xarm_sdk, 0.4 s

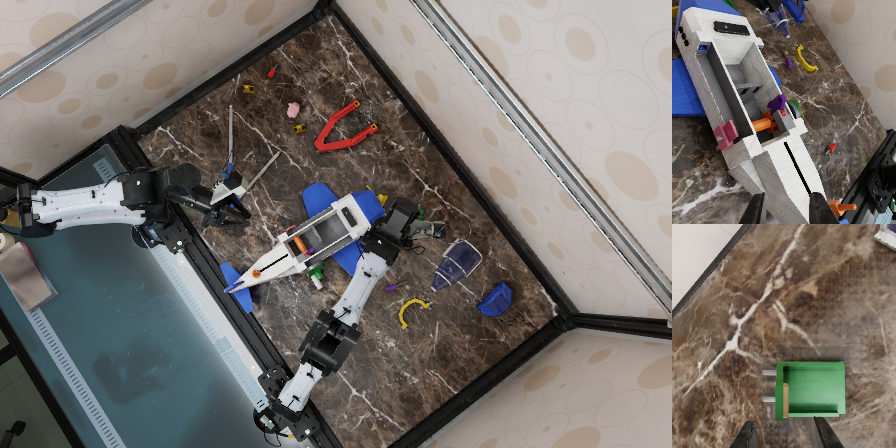R 552 -109 79, 62 2 -78, -53 -72 -44, 31. L 194 125 204, 47 -76 -45, -50 -65 57, 24. Camera 262 -157 1346, 9 12 -99, 81 -59 0
right.set_servo_cartesian([552.5, -109.2, 79.0, -150.5, -26.1, -50.2])
right.set_gripper_position(284)
left.set_servo_cartesian([193.8, 125.4, 203.8, 128.3, -43.2, 3.2])
left.set_gripper_position(221)

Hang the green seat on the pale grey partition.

right.set_servo_cartesian([568.8, -107.4, 57.4, -150.4, -26.3, -49.9])
right.set_gripper_position(290)
left.set_servo_cartesian([193.6, 125.2, 203.6, 128.3, -43.2, 3.3])
left.set_gripper_position(216)
